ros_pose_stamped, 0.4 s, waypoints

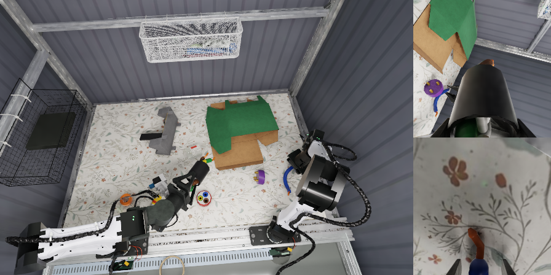R 274 -451 19, 9 5 -99, -89 -44 -10, 36. L 169 2 244, 76 -60 -23, 29 0 96, 57. Camera -87 -37 962, 51 -2 -86, -7 -100 -1
right_pose: {position: {x: 0.2737, y: -0.4511, z: 0.0194}, orientation: {x: -0.848, y: 0.528, z: -0.026, w: 0.045}}
right_gripper: {position: 0.0359}
left_pose: {position: {x: 0.1687, y: 0.0019, z: 0.2441}, orientation: {x: 0.673, y: 0.404, z: 0.218, w: 0.580}}
left_gripper: {position: 0.0570}

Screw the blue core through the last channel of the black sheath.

right_pose: {position: {x: 0.2748, y: -0.4530, z: 0.0214}, orientation: {x: -0.848, y: 0.528, z: -0.032, w: 0.043}}
right_gripper: {position: 0.0000}
left_pose: {position: {x: 0.1686, y: 0.0011, z: 0.2446}, orientation: {x: 0.673, y: 0.404, z: 0.219, w: 0.579}}
left_gripper: {position: 0.0164}
